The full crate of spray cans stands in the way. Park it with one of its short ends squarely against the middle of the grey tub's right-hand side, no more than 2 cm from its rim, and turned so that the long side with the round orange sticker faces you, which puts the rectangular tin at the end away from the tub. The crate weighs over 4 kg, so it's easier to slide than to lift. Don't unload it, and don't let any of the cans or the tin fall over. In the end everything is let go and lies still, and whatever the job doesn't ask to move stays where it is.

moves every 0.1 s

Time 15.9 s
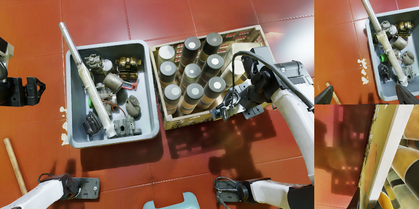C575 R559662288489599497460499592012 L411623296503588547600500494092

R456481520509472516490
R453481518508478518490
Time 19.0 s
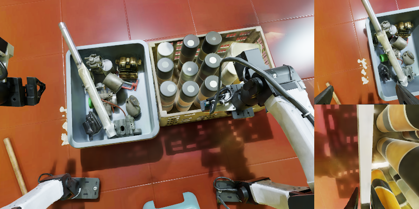C575 R554661289490599503486496599017 L411623296503588547600500494092

R499486500
R498470503
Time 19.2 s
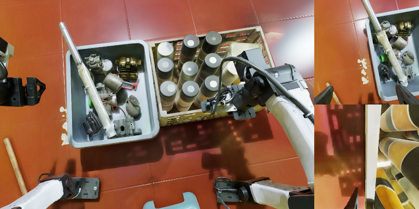C575 R554659288490600501486498599017 L411623296503588547600500494092

R497458506
R497452505503501502500
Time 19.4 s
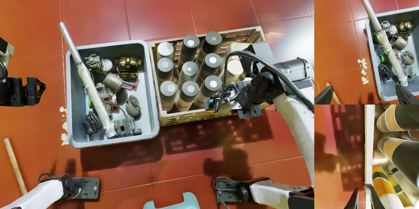C575 R554650287490599503486496599017 L411623296503588547600500494092

R498451503505501503500
R500455495510502504534
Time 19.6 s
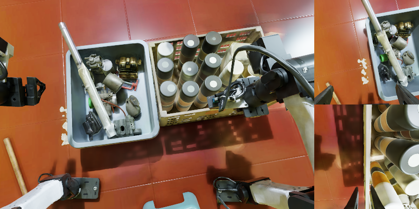C575 R554642287489599506486492599026 L411623296503588547600500494092

R503457487514502505534
R505463480514503505538
